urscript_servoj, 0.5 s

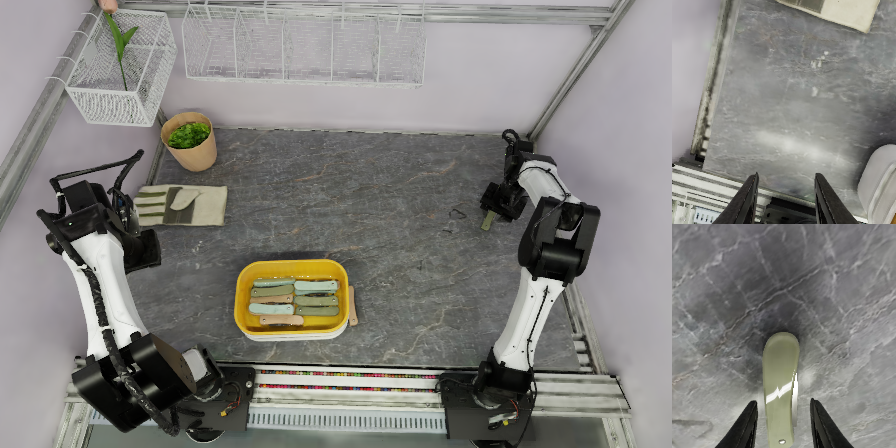R joints -11 131 103 -58 3 20, 449 -398 24, 7 -6 -100, -52 -85 2, 39. L joints 32 73 69 -73 3 13, 215 427 192, 23 8 -97, 31 -95 0, 40. Camera -96 43 936, 48 -1 -88, 2 -100 2
servoj([-0.1920, 2.2860, 1.8021, -1.0074, 0.0495, 0.3523]) # right
rq_move(150) # right
servoj([0.5643, 1.2676, 1.2124, -1.2684, 0.0597, 0.2337]) # left
rq_move(146) # left

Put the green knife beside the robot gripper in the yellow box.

servoj([-0.1900, 2.3000, 1.7861, -0.9739, 0.0363, 0.3573]) # right
rq_move(149) # right
rq_move(147) # left
